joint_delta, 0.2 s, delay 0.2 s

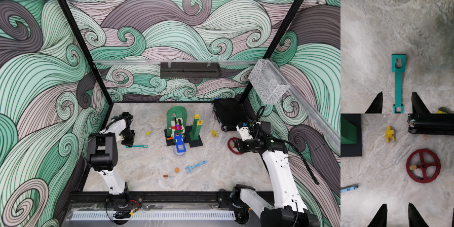R joints -10 59 59 -64 -9 -16, 235 -321 190, 46 6 -88, 14 -99 0, 30. L joints 2 105 71 -57 0 -88, 321 317 48, -1 0 -100, 100 0 -1, 39. Camera -126 57 887, 64 0 -76, 0 -100 0

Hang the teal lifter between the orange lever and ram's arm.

R500500500500500500501 L493516476544498494501
